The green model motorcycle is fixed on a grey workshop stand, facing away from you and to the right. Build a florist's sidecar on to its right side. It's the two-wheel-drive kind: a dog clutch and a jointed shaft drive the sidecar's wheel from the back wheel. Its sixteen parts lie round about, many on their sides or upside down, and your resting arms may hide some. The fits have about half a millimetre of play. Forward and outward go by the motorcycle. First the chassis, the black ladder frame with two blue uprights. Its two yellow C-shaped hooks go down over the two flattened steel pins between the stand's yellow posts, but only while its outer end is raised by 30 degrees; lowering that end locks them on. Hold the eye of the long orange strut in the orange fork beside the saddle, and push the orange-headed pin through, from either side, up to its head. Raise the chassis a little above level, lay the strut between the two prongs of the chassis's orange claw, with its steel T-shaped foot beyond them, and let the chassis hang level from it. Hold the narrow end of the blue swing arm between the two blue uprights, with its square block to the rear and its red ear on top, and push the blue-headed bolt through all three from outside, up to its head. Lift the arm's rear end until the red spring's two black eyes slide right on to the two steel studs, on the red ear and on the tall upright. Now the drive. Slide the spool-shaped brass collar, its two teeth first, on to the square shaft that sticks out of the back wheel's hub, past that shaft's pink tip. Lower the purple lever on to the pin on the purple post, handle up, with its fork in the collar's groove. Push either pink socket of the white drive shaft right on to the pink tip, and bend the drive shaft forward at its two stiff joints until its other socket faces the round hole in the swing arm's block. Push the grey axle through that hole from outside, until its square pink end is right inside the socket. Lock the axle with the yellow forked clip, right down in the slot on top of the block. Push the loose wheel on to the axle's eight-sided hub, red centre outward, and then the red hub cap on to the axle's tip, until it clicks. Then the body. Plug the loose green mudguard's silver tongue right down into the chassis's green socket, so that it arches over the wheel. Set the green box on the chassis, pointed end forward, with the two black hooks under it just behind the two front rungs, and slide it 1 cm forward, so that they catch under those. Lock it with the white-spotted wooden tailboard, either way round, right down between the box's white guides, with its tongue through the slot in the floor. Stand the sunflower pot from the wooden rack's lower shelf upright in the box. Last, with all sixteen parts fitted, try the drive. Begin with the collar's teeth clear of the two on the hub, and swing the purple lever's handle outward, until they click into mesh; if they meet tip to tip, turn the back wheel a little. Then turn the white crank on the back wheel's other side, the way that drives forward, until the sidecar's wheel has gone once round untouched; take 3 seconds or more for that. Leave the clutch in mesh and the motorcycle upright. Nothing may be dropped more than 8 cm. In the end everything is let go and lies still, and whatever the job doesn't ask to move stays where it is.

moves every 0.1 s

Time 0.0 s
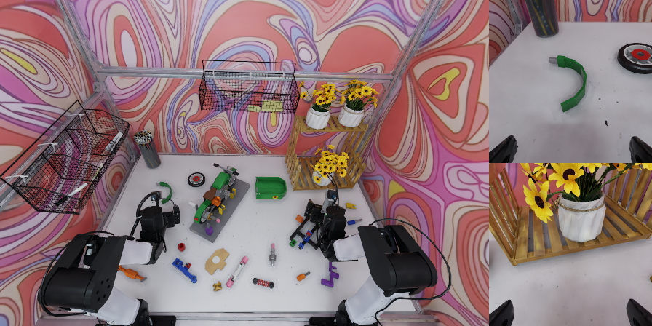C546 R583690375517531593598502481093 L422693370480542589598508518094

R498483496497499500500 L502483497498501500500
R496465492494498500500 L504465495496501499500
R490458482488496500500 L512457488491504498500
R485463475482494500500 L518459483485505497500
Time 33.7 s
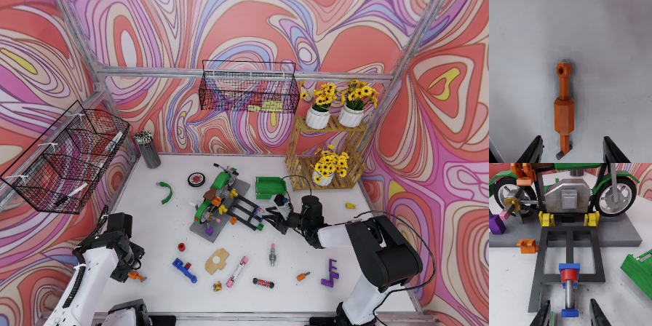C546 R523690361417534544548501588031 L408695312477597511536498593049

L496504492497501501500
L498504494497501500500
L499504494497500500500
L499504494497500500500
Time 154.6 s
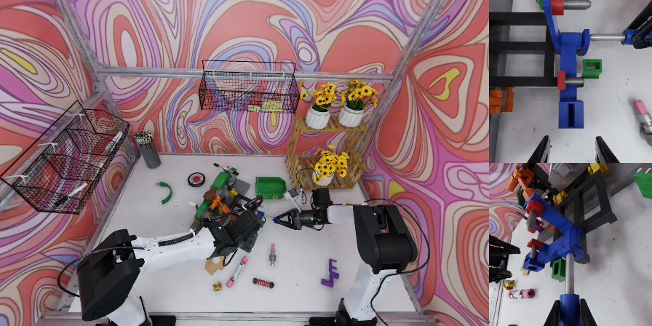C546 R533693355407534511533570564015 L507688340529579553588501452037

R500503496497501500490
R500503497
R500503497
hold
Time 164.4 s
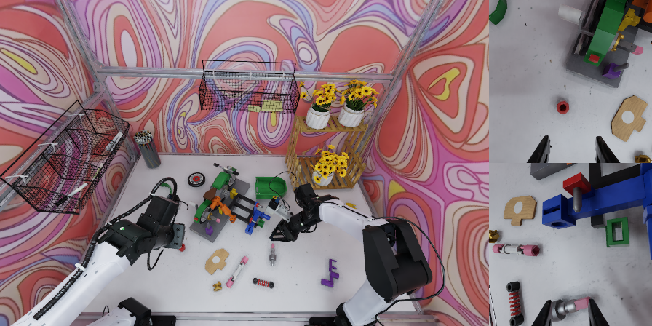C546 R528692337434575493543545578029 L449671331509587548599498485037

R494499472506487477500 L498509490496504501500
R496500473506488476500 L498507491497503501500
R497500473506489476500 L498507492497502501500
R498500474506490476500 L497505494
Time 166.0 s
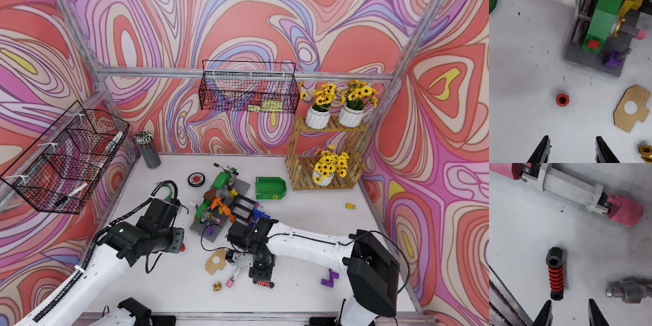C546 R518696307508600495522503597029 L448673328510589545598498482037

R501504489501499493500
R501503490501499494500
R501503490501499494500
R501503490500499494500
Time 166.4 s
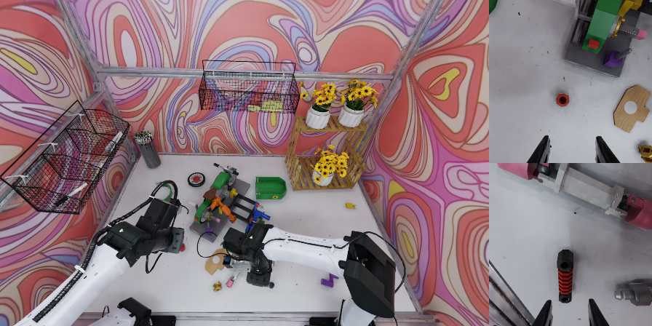C546 R517697304511599497521501598029 L448673328510589545598498482037

R502503493500499495500
R503501495500500496500
R503500497500500496500
R503500497500500496500
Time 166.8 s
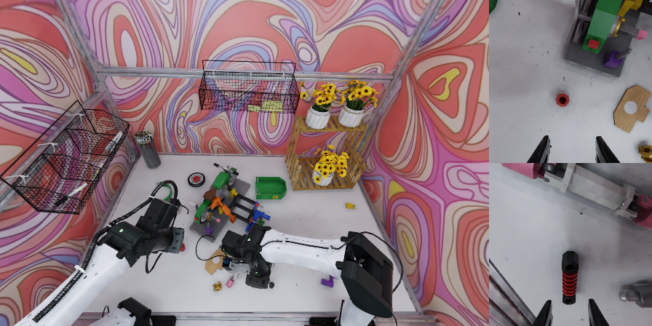C546 R517698303513599496521501598029 L448673328510589545598498482037

R503500497500499496500
R503500497500499497500
R503500498
R502500499
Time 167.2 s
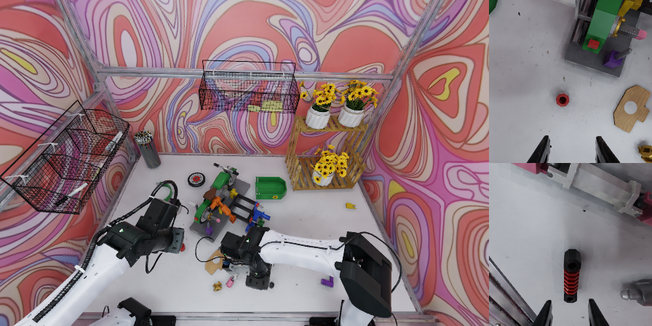C546 R518698303515599496521500598029 L448673328510589545598498482037

hold
hold
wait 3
R500503501501502501500
R500506502501503502500
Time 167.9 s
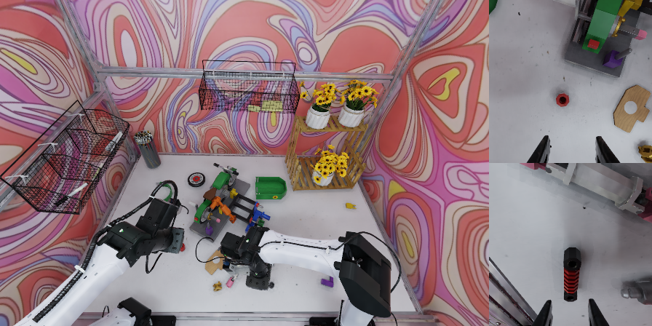C546 R518698303515599497521500598029 L448673328510589545598498482037

R501512502501503502500
R502518502
R503516501
R503516502
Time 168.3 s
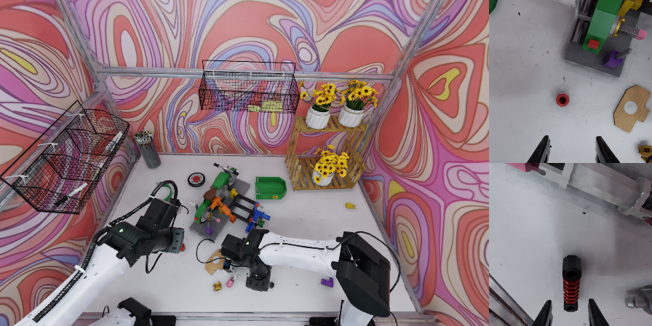C546 R518701303514599497522500597029 L448673328510589545598498482037

R503515502
R504516501
R504514501
R505513501500500500500
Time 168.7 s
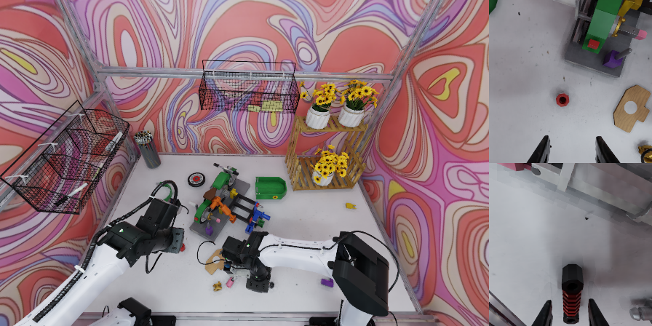C546 R518704303514599497522500597029 L448673328510589545598498482037

R506512500499500499500
R508512499
R508511499499501498500
R508509499
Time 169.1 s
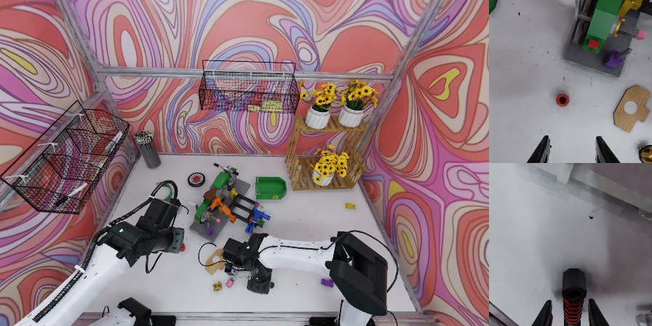C546 R519706302515599497522500597029 L448673328510589545598498482037

R506507500
R505506501
R505505501
R505505501
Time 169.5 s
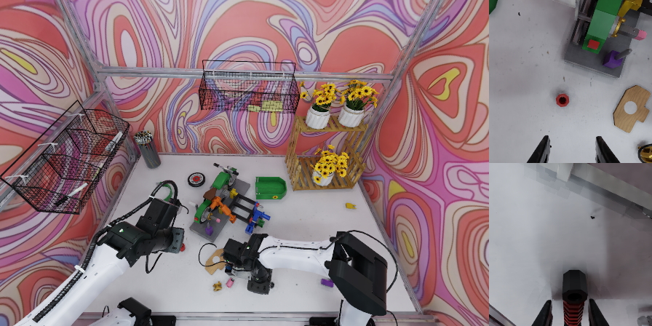C546 R520707302515599497522500597029 L448673328510589545598498482037

R504505500
R503503501
hold
hold
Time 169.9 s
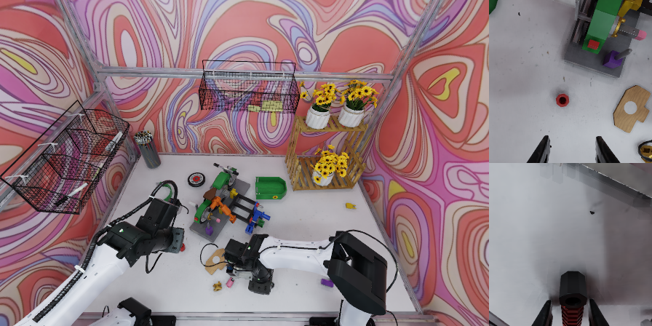C546 R520708302516599496523500597029 L448673328510589545598498482037

hold
hold
R500500499500499500471
R500500500500499500471
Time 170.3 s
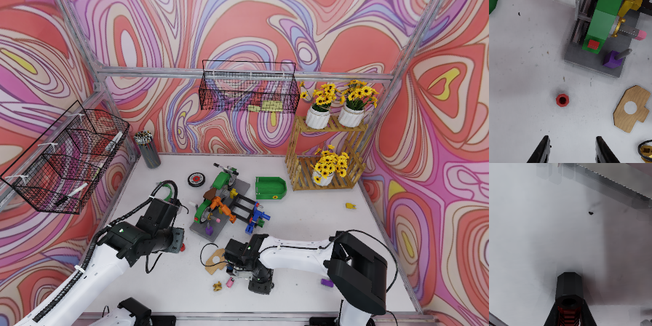C546 R521708302516599496523500597015 L448673328510589545598498482037

R500500500500499500486
R500499500500499500486
R500499500500499500486
hold
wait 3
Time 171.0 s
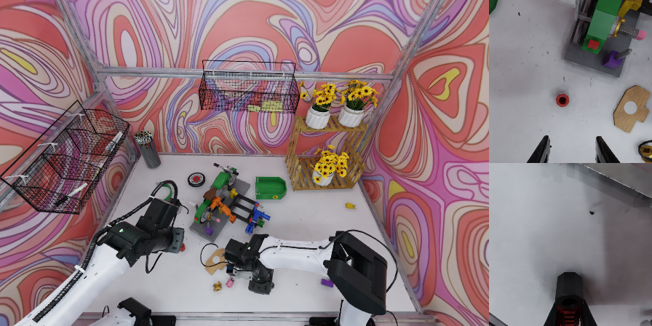C546 R521708302516599496523500597015 L448673328510589545598498482037

R500489500 L500500500500500500511
R500479499 L500500500500500500511
R500475505499503504490 L500500500500500500507
R498472512499506510490
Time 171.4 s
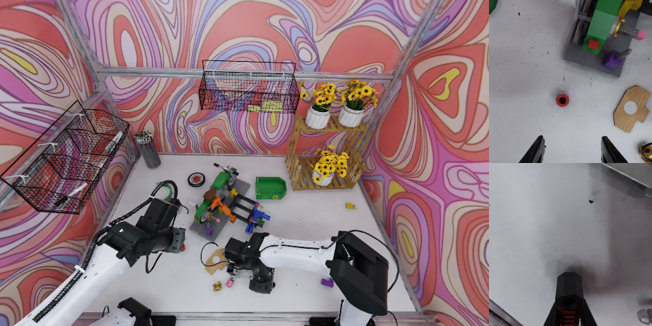C546 R521706302517598496522500597015 L448673328510589545598498482046

R499474517498510516490
R498478518497511521490
R496484516495511523490
R495488514495511524490
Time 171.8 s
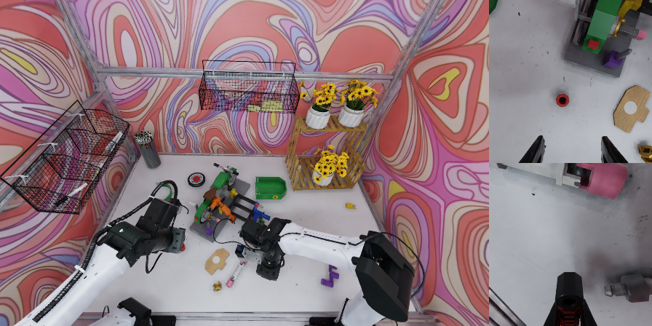C546 R524700310499600493536507593015 L448673328510589545598498482046

R491489515495511526490
R489488515496511527490
R487486517496511528490
R485485518497510529490
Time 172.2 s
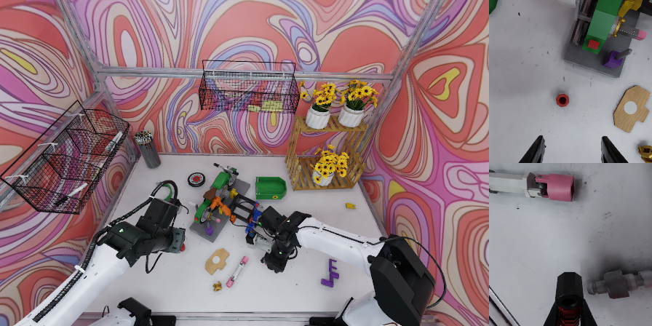C546 R526698315478597490548520586015 L448673328510589545598498482046

R485484519497510529490
R485484519498510529490
R484482520498511530490 L515499501501502500500
R485482521498511530490 L530498502502504500500
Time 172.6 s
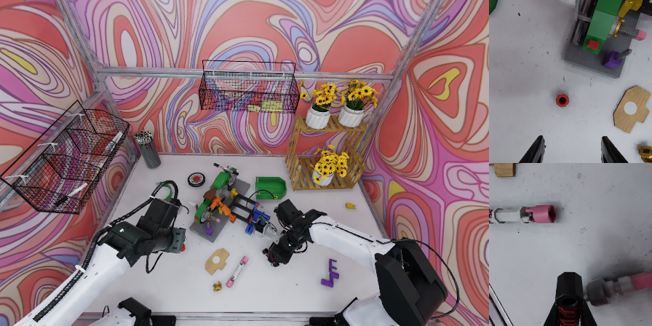C546 R526697320456589491553534577015 L450674328510589545598499480046

R484481519499509527490 L542500506504506499500
R484481517500508524490 L545500510505505498500
R485481514501506522490 L543499514507503497500
R486482513500506520490 L544499516508503497500
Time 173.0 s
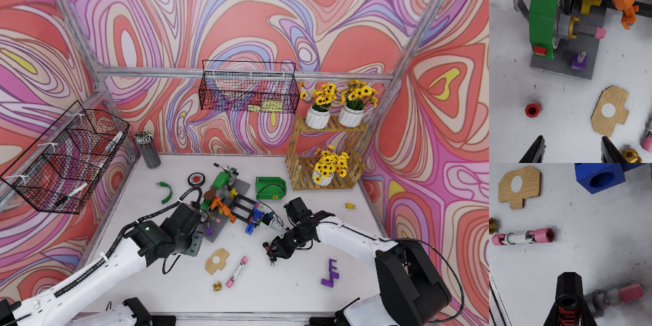C546 R525696324440580494554545571015 L463677328514589544596500471046

R488482513500506519490 L546499517509504497500
R489482513501506518490 L546498518509504496500
R490483512501506517490 L546498518509504496500
R490483513501506517490 L547499518508504496500
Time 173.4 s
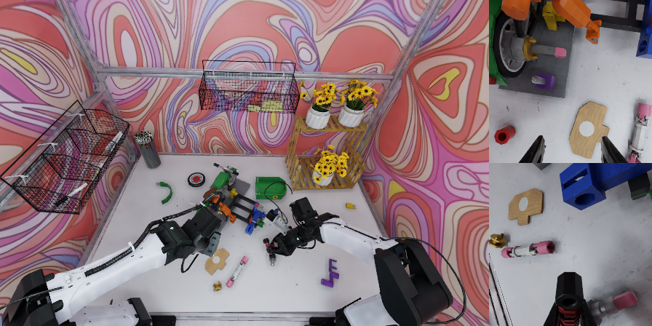C546 R524695327432573498553552567015 L476680331517586547593501464046

R490482514501506517490 L548499517508505496500
R491482514501506517490 L548501517508506496500
R491482514501505517490 L548501517508506495500
R491483513501505517490 L548501517508506496500
